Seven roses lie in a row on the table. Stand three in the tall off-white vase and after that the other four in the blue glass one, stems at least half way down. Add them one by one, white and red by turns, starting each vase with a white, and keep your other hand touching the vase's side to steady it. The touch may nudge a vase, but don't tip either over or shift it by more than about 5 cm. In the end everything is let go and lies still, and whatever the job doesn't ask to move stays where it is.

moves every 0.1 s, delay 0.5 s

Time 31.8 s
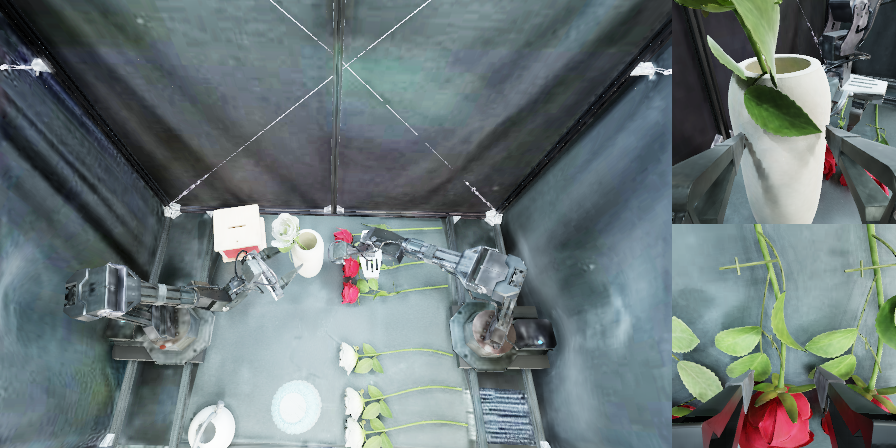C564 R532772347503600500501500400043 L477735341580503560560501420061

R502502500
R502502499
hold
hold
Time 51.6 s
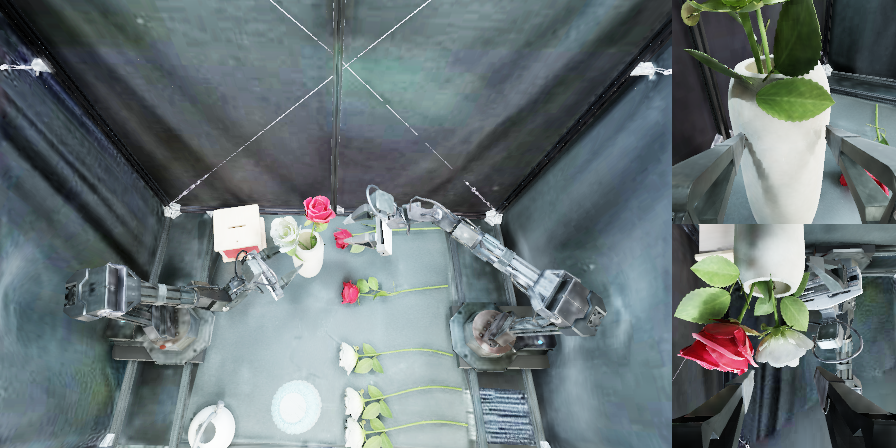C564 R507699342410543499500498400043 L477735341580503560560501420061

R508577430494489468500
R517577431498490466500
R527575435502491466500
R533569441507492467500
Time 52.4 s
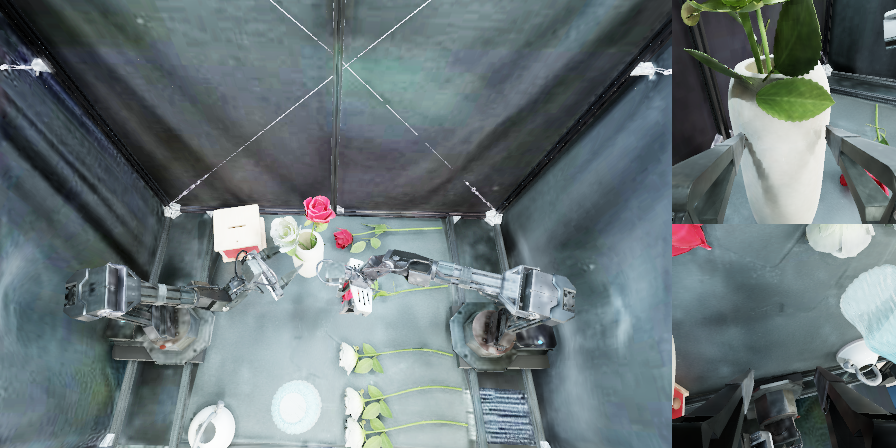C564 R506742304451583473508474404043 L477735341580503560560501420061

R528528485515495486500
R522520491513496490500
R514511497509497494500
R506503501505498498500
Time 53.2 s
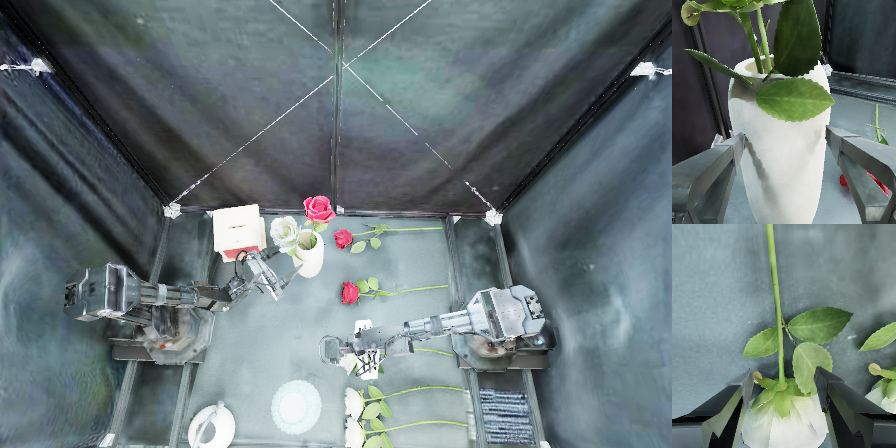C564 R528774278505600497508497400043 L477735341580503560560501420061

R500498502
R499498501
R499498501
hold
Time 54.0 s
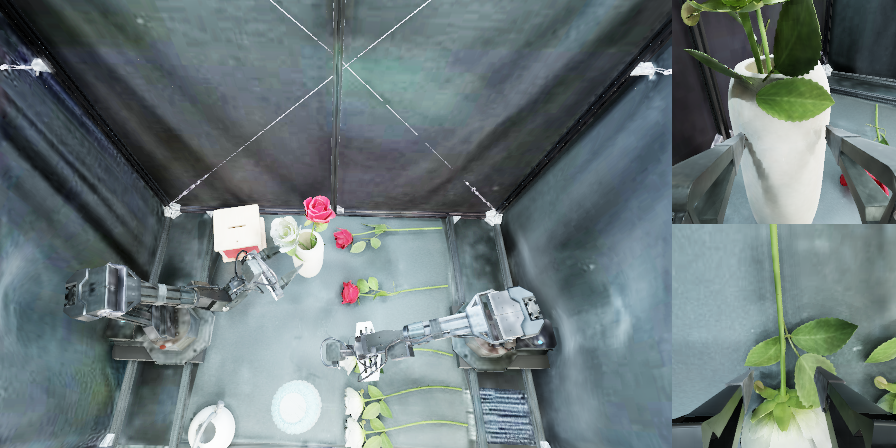C564 R529775279507600501509500400043 L477735341580503560560501420061

R500505500
R500511500
R502516500
R502519500
R503520500
R503515500500500498484
R502509500500500498484
R502506500500500498491
R502505500
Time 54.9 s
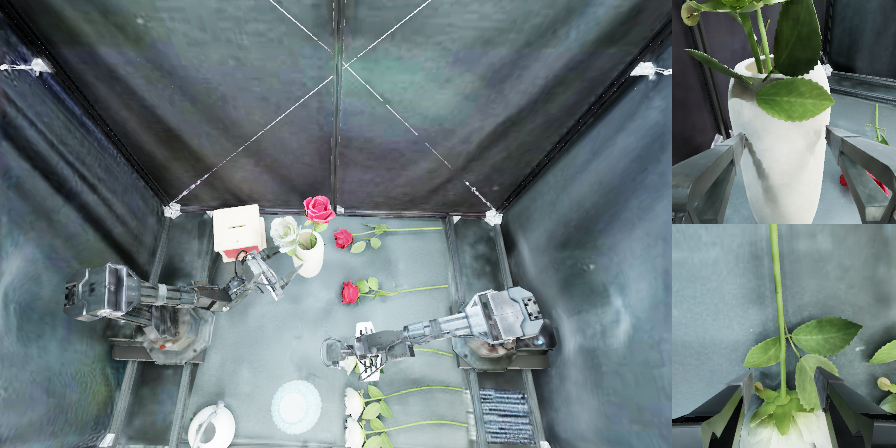C564 R528777279505600500509500400043 L477735341580503560560501420061

R502505500
R502505500
R501504500500500499472
R501502500500499500472
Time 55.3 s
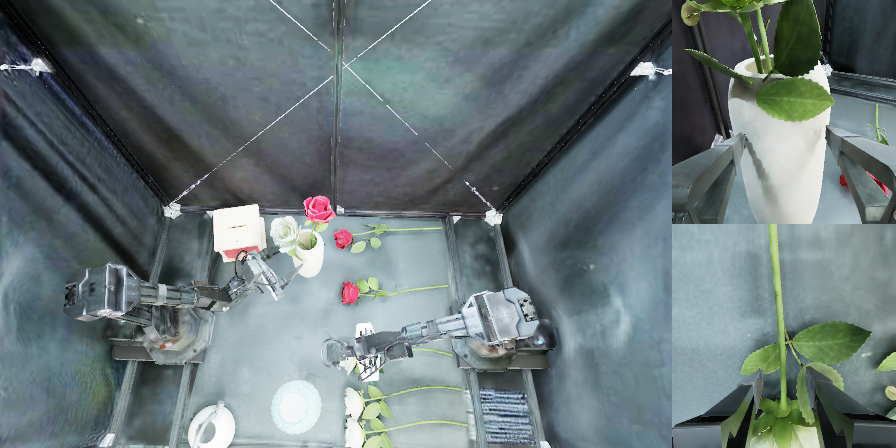C564 R529780279505600500509500400029 L477735341580503560560501420061

R500501500500500500485
hold
hold
hold
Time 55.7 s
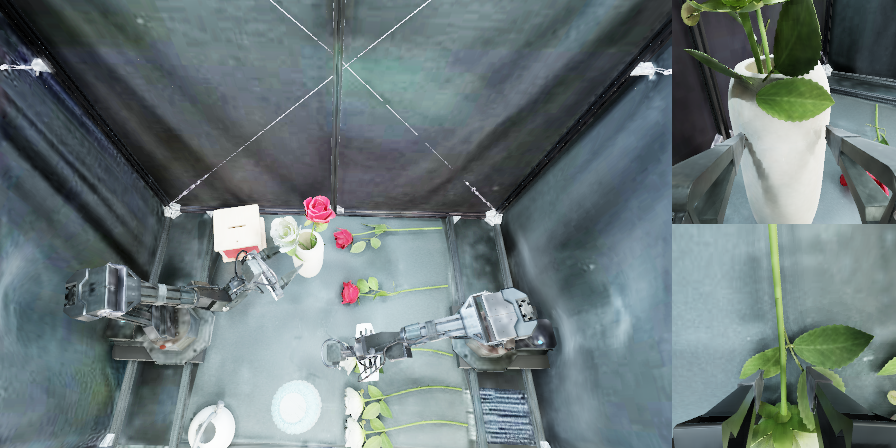C564 R529781279506600501509500400015 L477735341580503560560501420061

R492491501
R483481500
R480462501
R481447502
R482438511500500506498
R482434517499500511498
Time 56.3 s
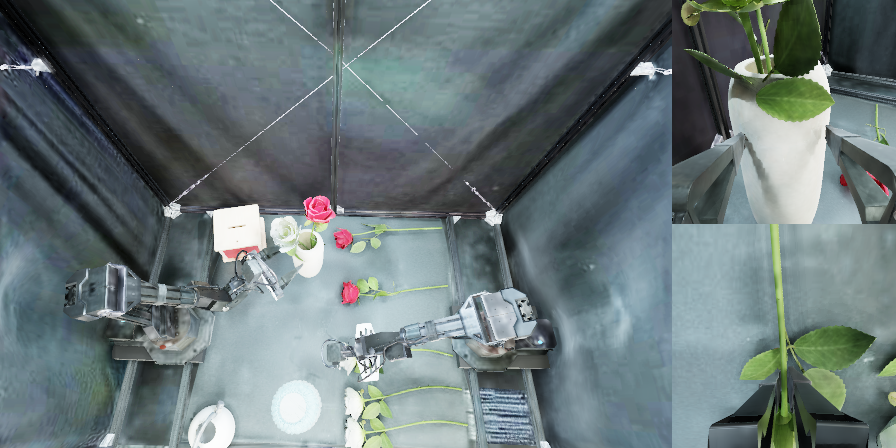C564 R529781279507600501509500400002 L477735341580503560560501420061

R483435526500501515498
R484437531500501517498
R484438533500501519498
R485438534500502519498
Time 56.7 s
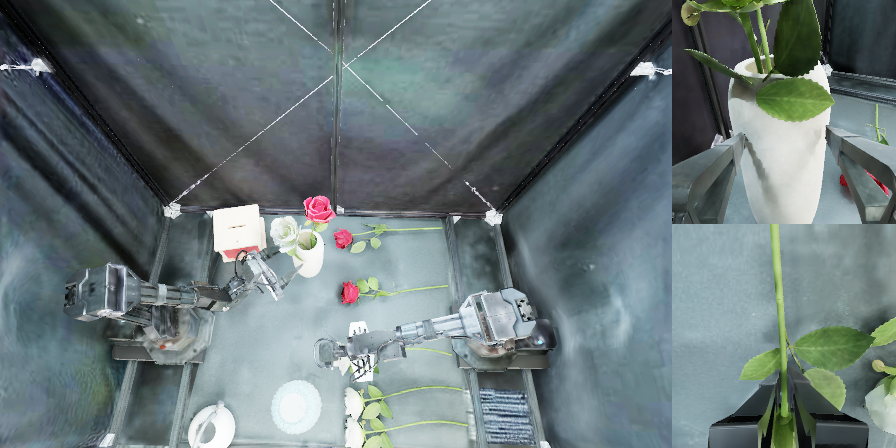C564 R524768279507600501510500401002 L477735341580503560560501420061

R484438534501502519499
R485438532501501520499
R485437532500501521499
R485437533500501522498
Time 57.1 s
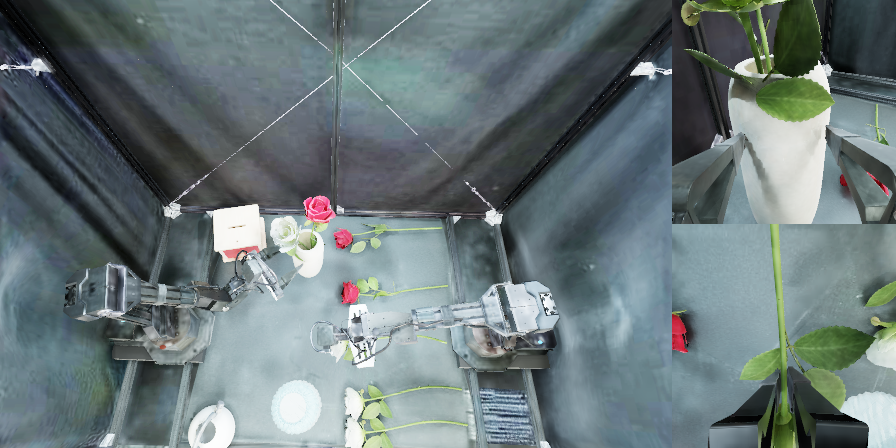C564 R519749288491600500510501400002 L477735341580503560560501420061

R486437533500501522499
R486437532500502523499
R487437532500502523499
R486436533500502523498
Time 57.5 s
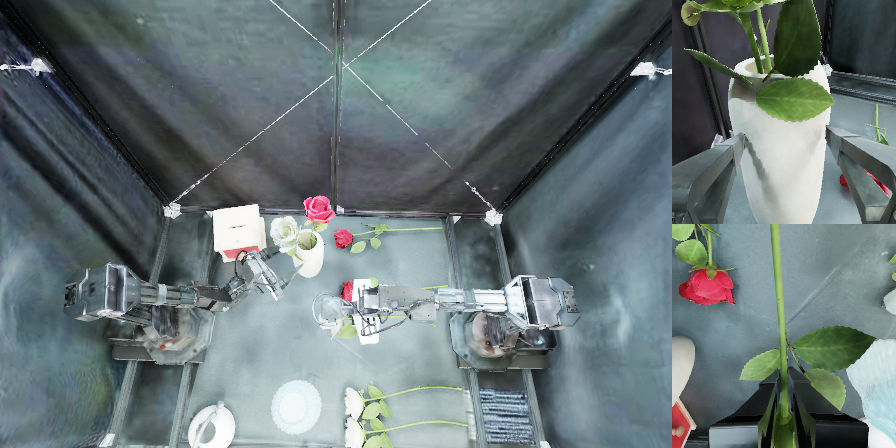C564 R515732298473596501509503400002 L477735341580503560560501420061

R487436532500501522499
R487436532500501522498
R488435531500501522499
R489435532500502521499
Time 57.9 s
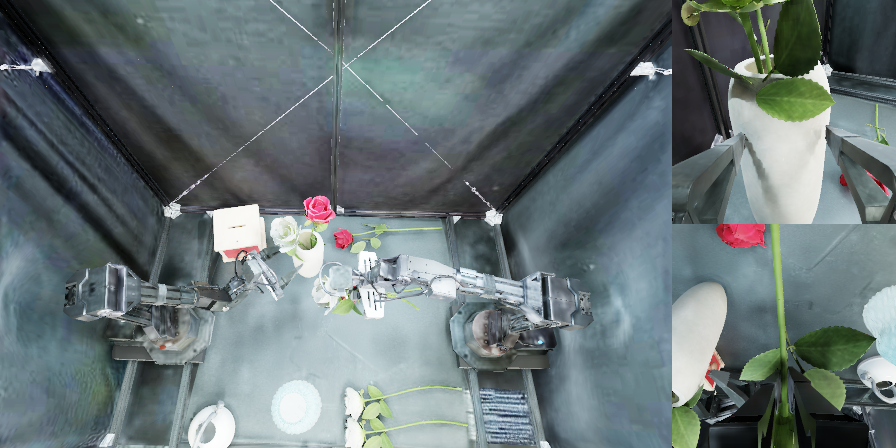C564 R510711310448585500507505400002 L477735341580503560560501420061

R493456520500501514499
R496478510500501507499
R497491502500500503499
R497493499
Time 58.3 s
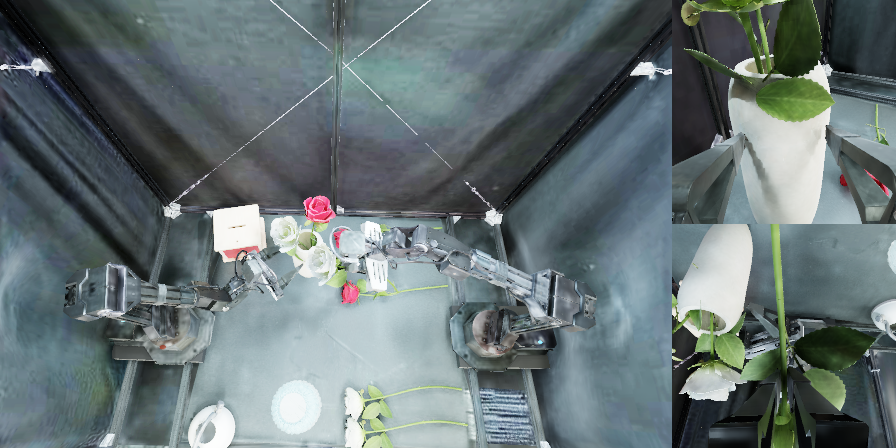C564 R506695320431573500505506400002 L477735341580503560560501420061

R498494499
R498494499
R498495500
R499497500
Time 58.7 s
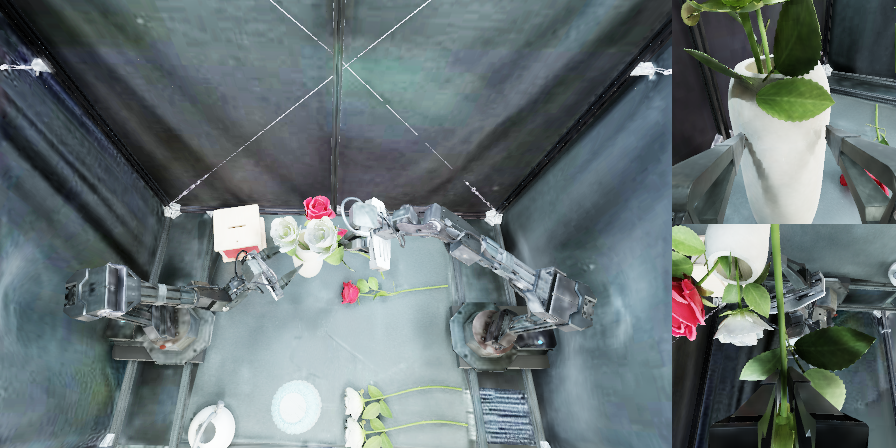C564 R504682327422562502503506400002 L477735341580503560560501420061

hold
hold
hold
R487483509501500506499
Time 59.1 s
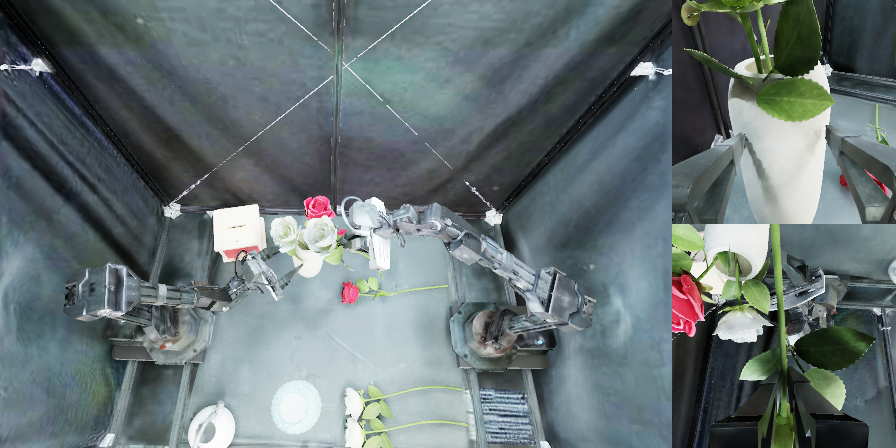C564 R504681327421561502503506400002 L477735341580503560560501420061

R475465516502499513499
R470454525502500517499
R469450528502501517499
R469449528501501517499
R468449526502500518499
R477465522502500515499
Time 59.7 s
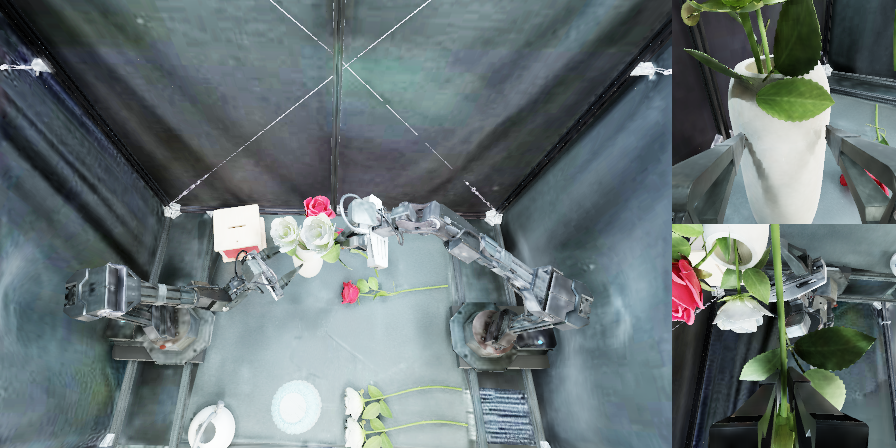C564 R500677328418558501504507400002 L477735341580503560560501420061

R486479517502500512499
R491486513501500511499
R492488514501501510499
R493491513500501509499
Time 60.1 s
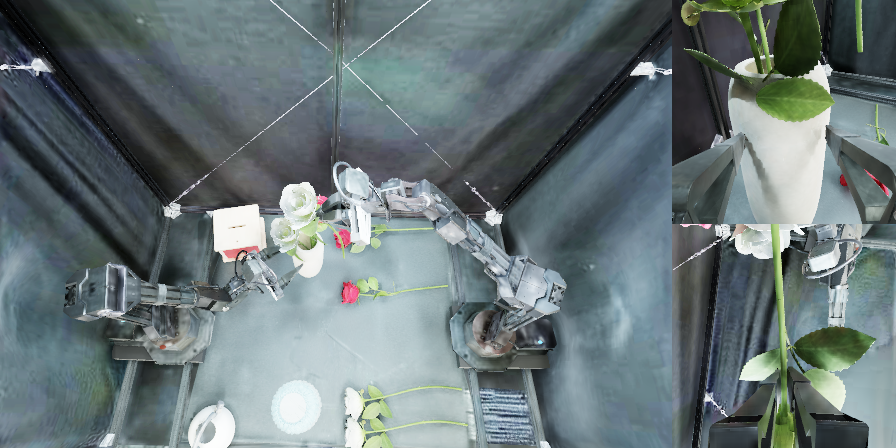C564 R488660336408540502503510401002 L477735341580503560560501420061

R497503509500501505499
R501511504
R505515501499501501499
R508511498
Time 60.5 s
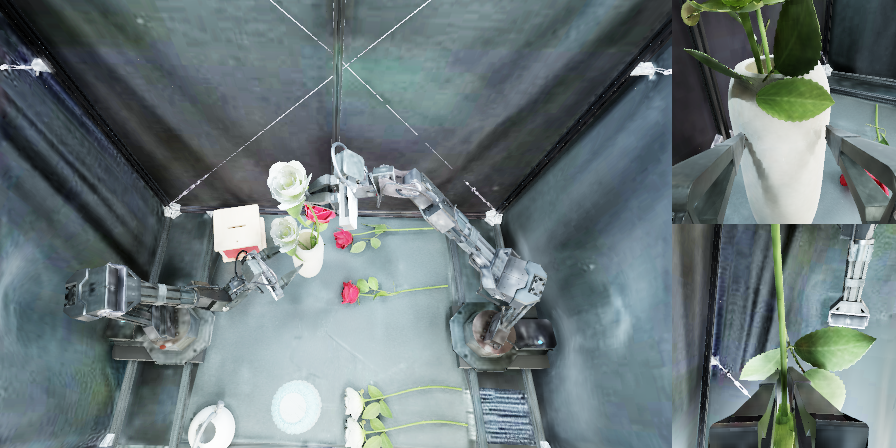C564 R482653341403525501502513401002 L477735341580503560560501420061

R509510496500500503499
R509510496
R509510496
R508505496
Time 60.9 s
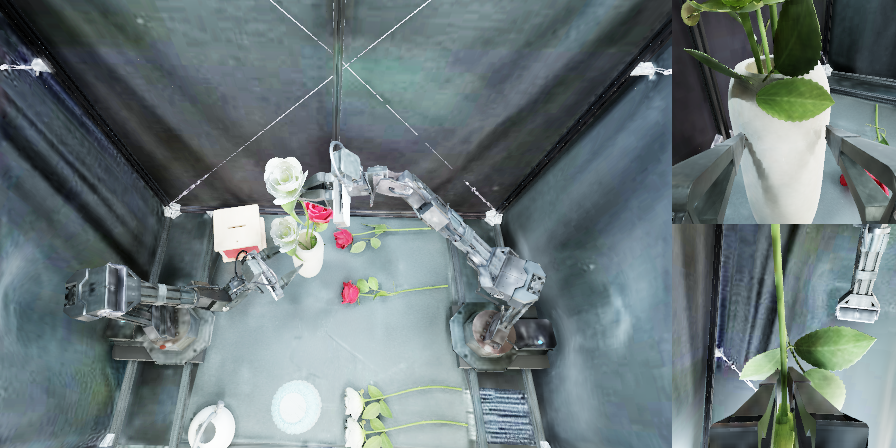C564 R479655344402520502501514401002 L477735341580503560560501420061

R506506496499501502499
R506508495
R507510495500500503499
R506512495
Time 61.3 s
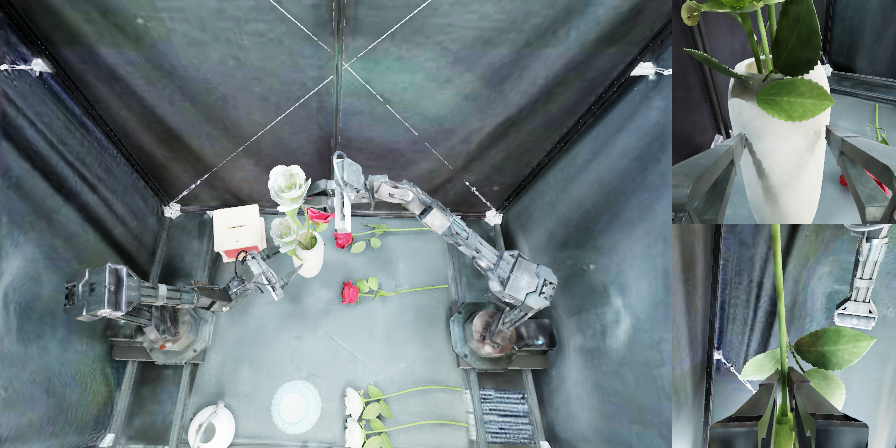C564 R480661343402517501501514401002 L477735341580503560560501420061

R506512494
R506511493500500502499
R506512493
R505506494
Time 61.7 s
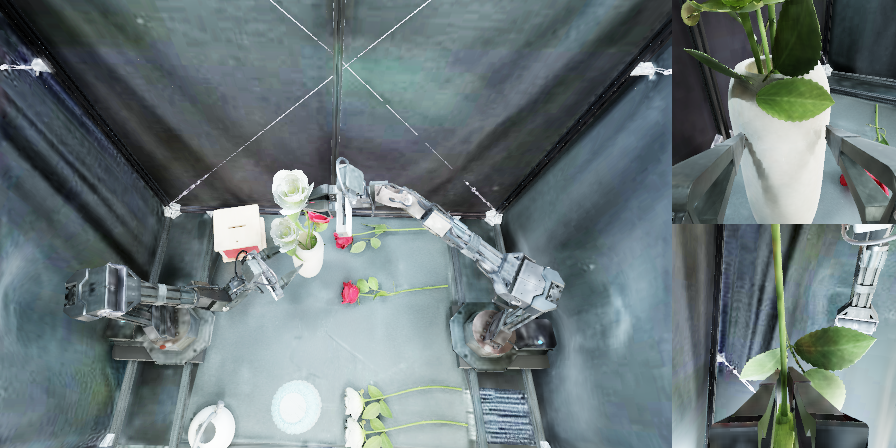C564 R481665343401516502500514401002 L477735341580503560560501420061

R505506494
R505509493499499502499
R504512492
R505513493
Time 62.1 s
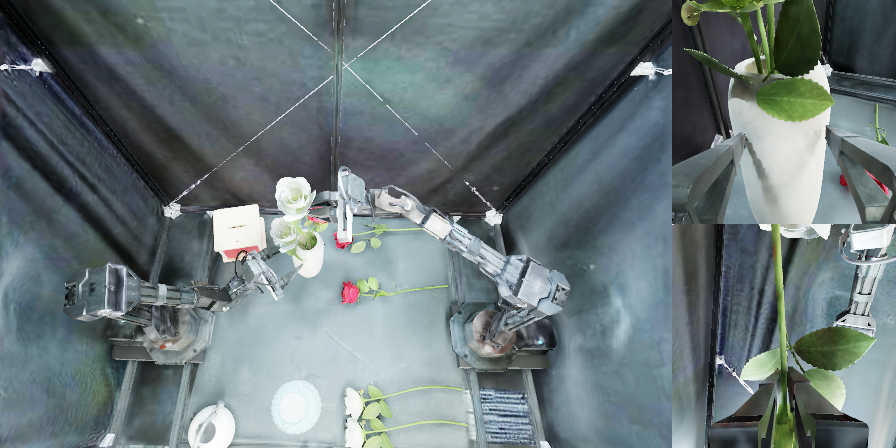C564 R482671343401514503499515401002 L477735341580503560560501420061

R505513492499500502499
R505512493
R504512492499499502499
R504507494
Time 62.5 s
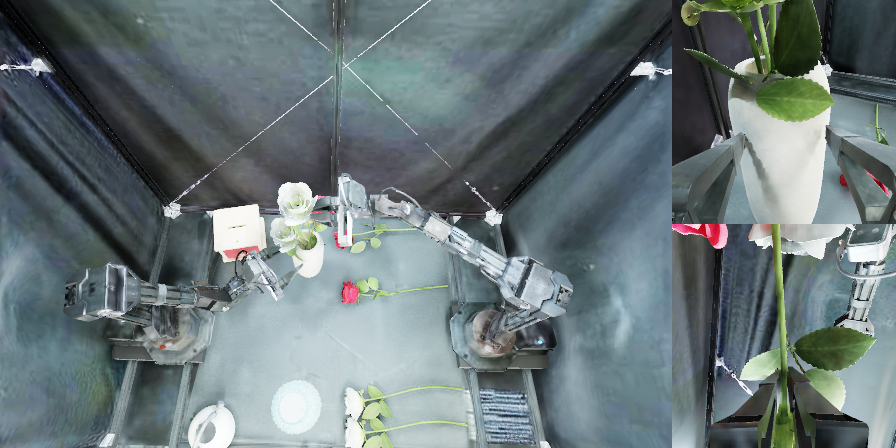C564 R482676343401513503499515401002 L477735341580503560560501420061

R504508494
R505508494
R505512495500499501499
R504513494
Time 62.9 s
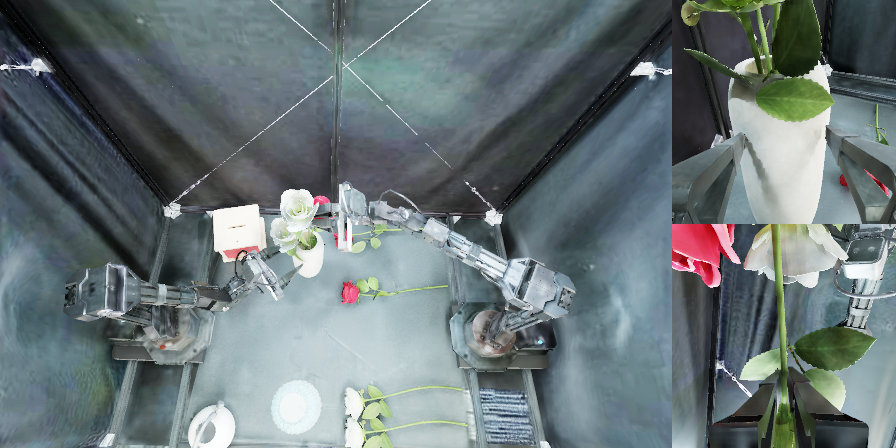C564 R482682342401511503499516401002 L477735341580503560560501420061

R504514495
R504514495498499502499
R504515495
R503509494
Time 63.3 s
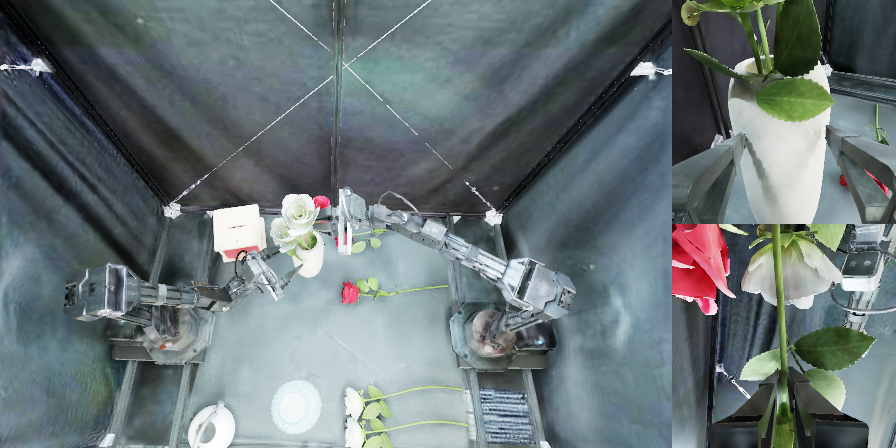C564 R482685342401510503498516401002 L477735341580503560560501420061

R502511496
R502515497
R502518499
R501521499
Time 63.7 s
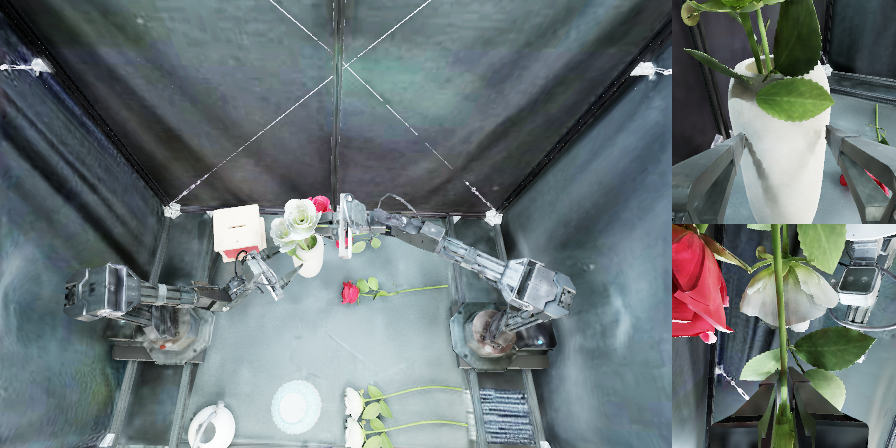C564 R483690342400509504498517401002 L477735341580503560560501420061

R502521500
R502520500
R502519501
R503514502
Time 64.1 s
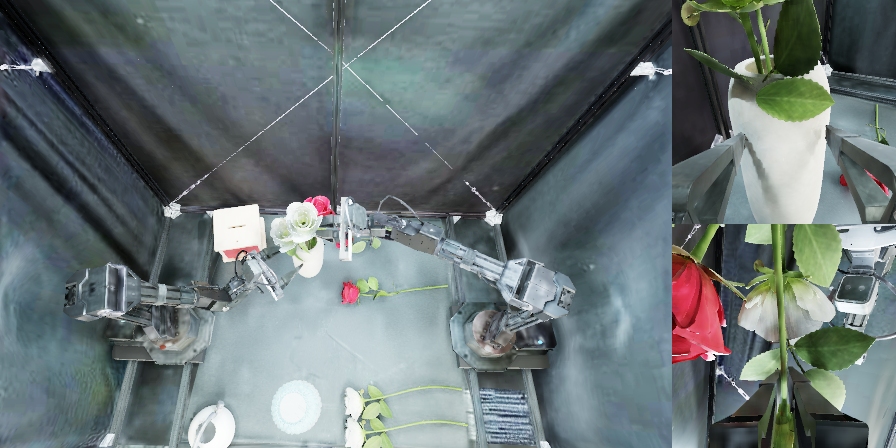C564 R483693342400508503498517401002 L477735341580503560560501420061

R503513501
R503513502
R503515502
R503512501
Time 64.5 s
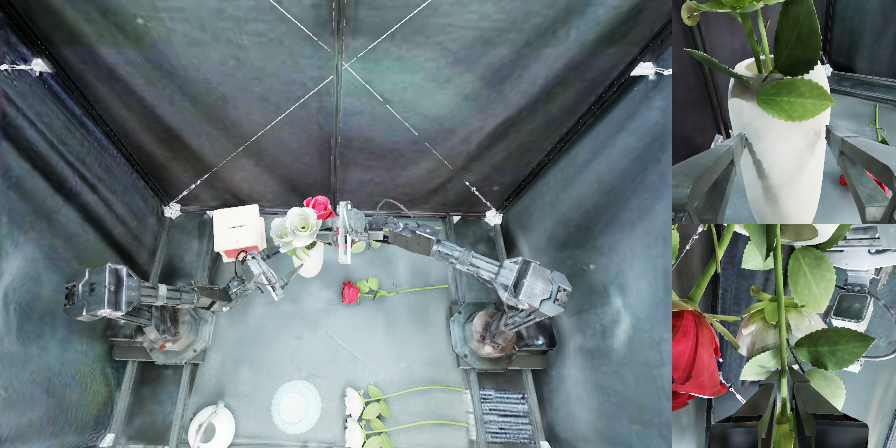C564 R483700342400508503499516401002 L477735341580503560560501420061

R503511502
R503510502
R504510502
R504509501
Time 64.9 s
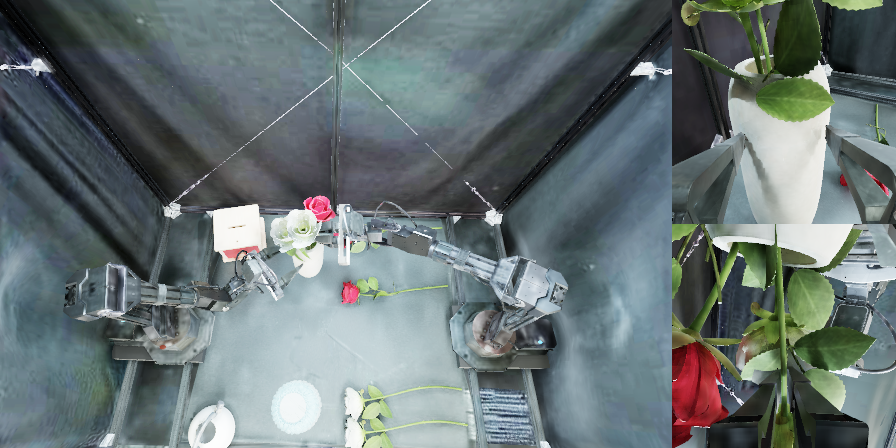C564 R483704342400508503498516401002 L477735341580503560560501420061

R504508500
R503508501
R503509502
R503508501
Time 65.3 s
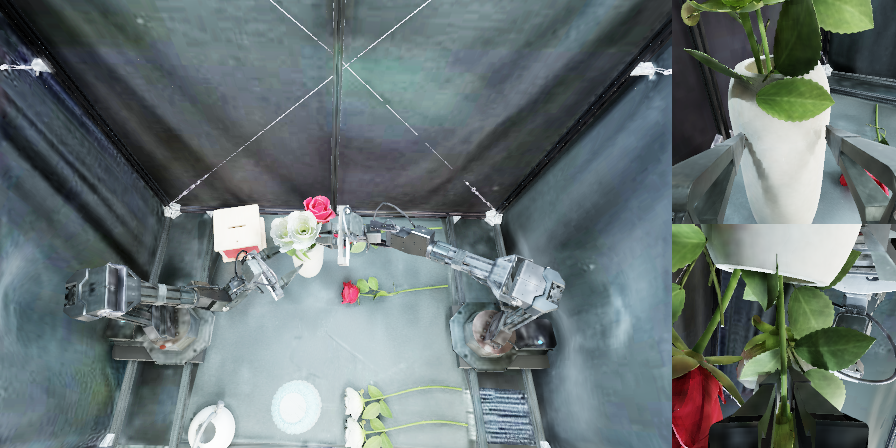C564 R482706343400508503498516401002 L477735341580503560560501420061

R504507501
R504508500
R504508501498500499499
R503508501
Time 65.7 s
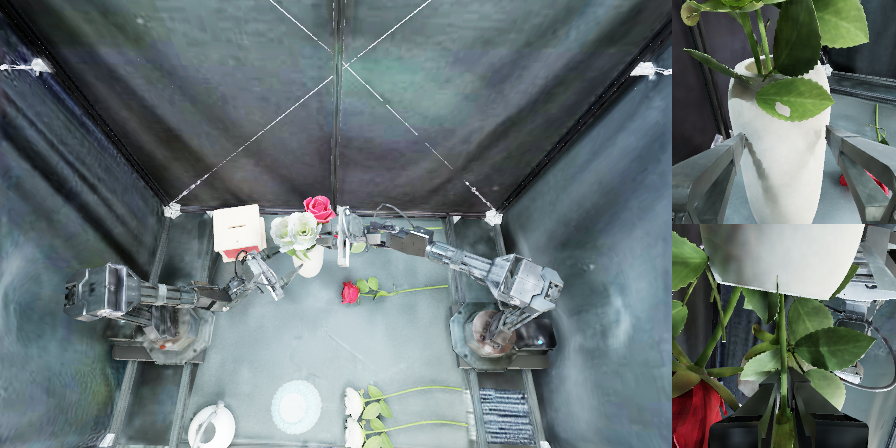C564 R482708343400508503498516401002 L477735341580503560560501420061

R503508501
R504506501
R504505501
R504504501
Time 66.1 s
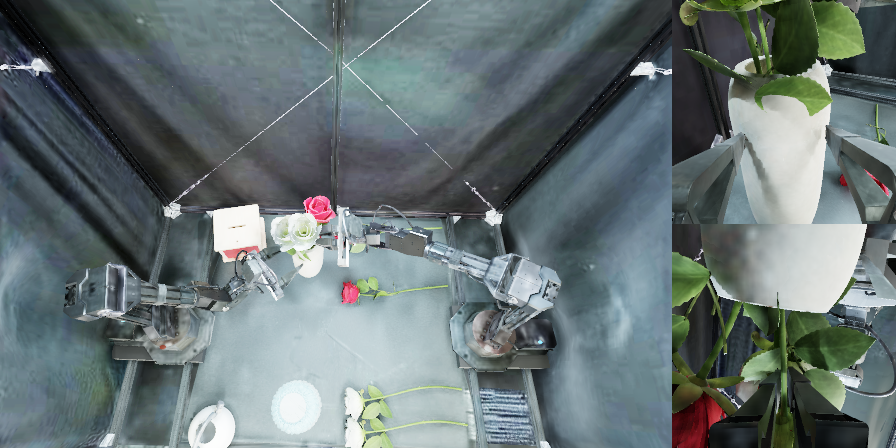C564 R482710344400508503498516401002 L477735341580503560560501420061

R504503500
R504502500
R503503500
R503501500
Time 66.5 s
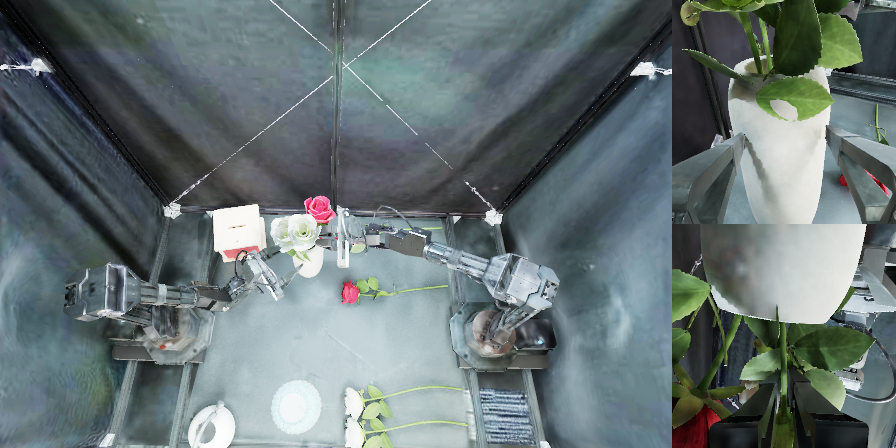C564 R482712344400509503498515401002 L477735341580503560560501420061

hold
hold
hold
hold
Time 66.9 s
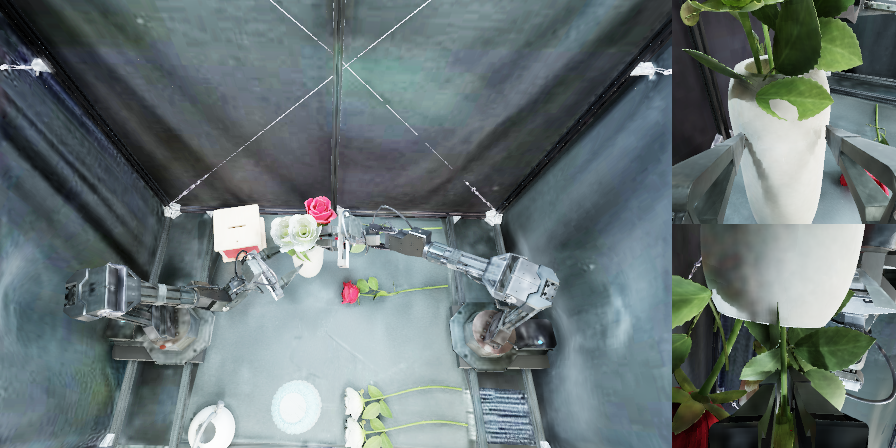C564 R483713344400509503499515401002 L477735341580503560560501420061

R501498501
R500497500
R500497500
R500498500
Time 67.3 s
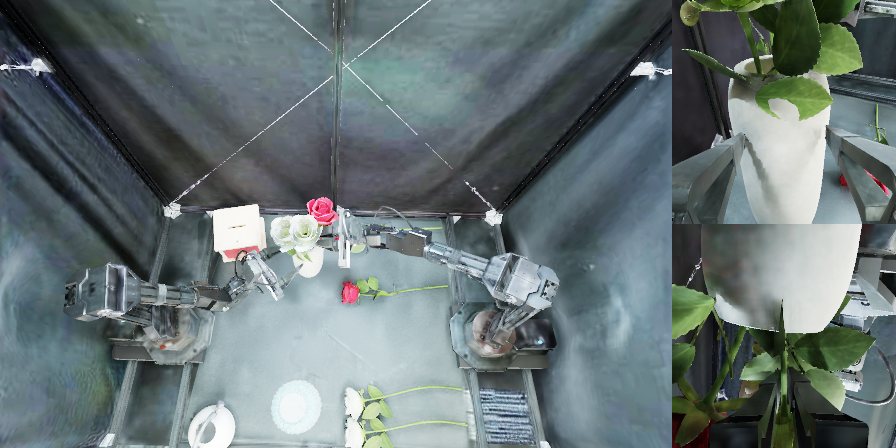C564 R483713344400509503499514401002 L477735341580503560560501420061

R500497500
R500497500
R500497500
hold
R500498500
hold
hold
hold
hold
R500499500500500501526
R500500500500500500526
R500501499500500500518
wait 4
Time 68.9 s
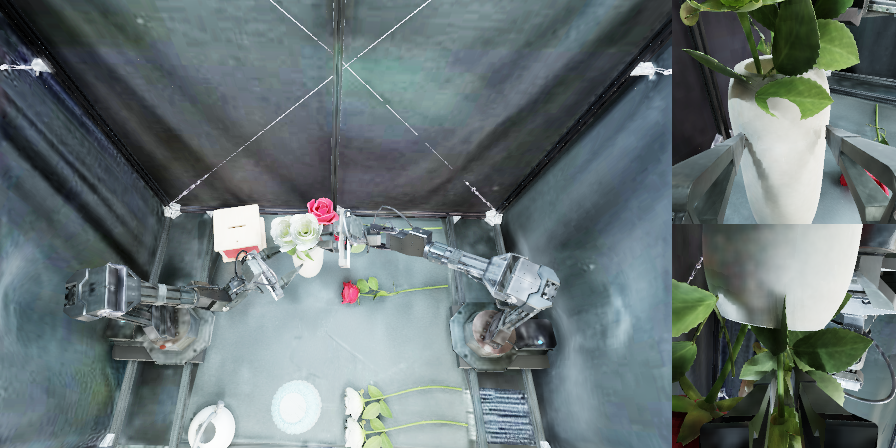C564 R483713344400509503499514401016 L477735341580503560560501420061

R506501500
R512500499
R516500499
R517501499
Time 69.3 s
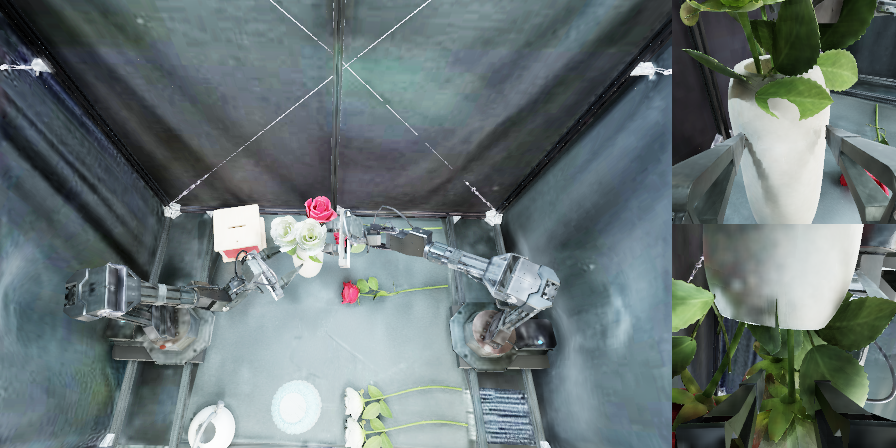C564 R483713344400509503498515401026 L477735341580503560560501420061

R518502499
R518502498
R512503499
R512504499
R514504498
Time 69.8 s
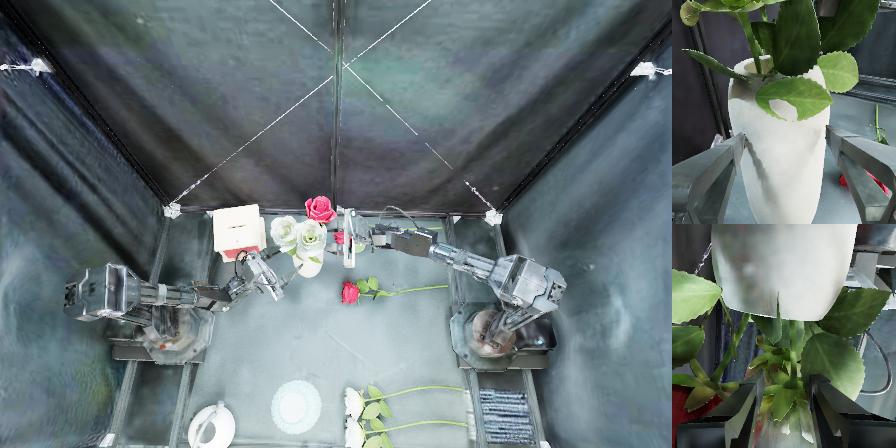C564 R488712344400508503498515401026 L477735341580503560560501420061

R517503498
R517504499
R517505498
R517506498
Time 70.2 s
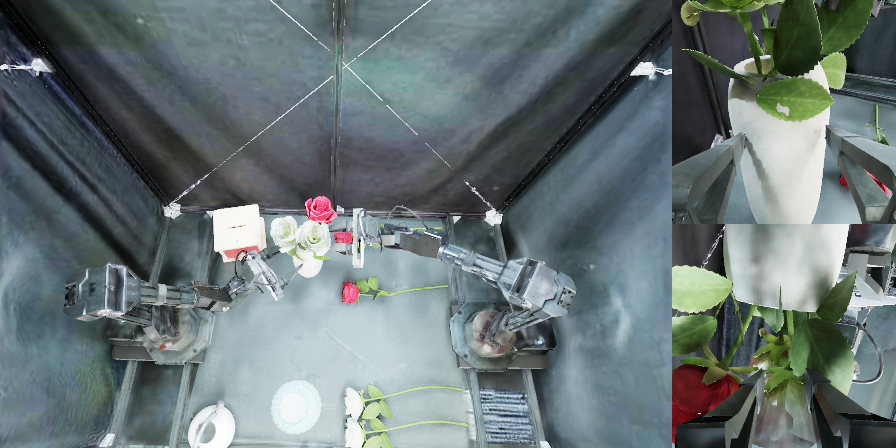C564 R492711344400508503498515401026 L477735341580503560560501420061

R512505499
R519494498495500493500
R527482495492501487500
R530473491493502483517
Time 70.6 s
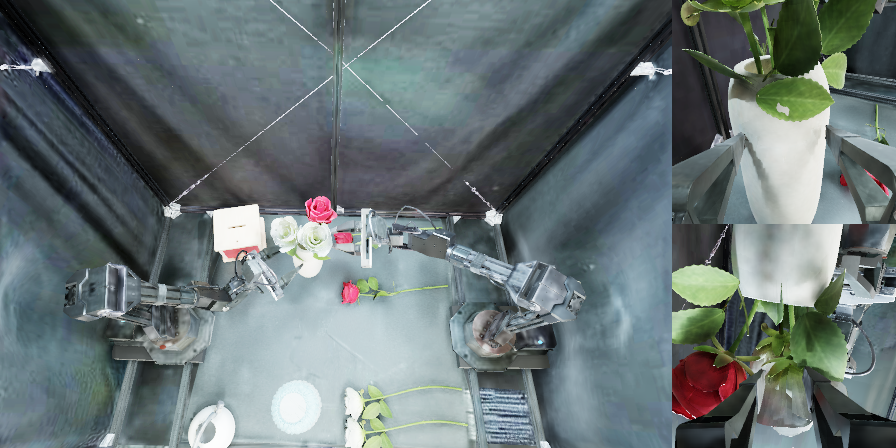C564 R498710344400508503498516401026 L477735341580503560560501420061

R528471487496502482517
R524472481497501482510
R522475479497501481500
R511485485499500487500
